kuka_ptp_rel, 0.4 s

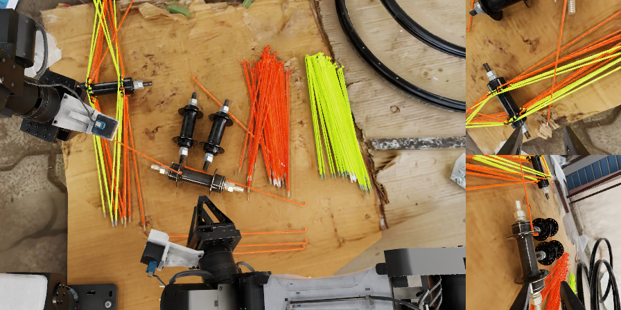R joints 90 126 76 -1 68 -17, 154 104 81, 92 24 -30, 36 -32 87, 30. L joints -3 88 70 -61 13 111, 307 307 132, 18 -24 -95, -88 39 -26, 40. Camera 4 54 802, 32 -1 -95, -3 -100 0

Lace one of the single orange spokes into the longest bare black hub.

END
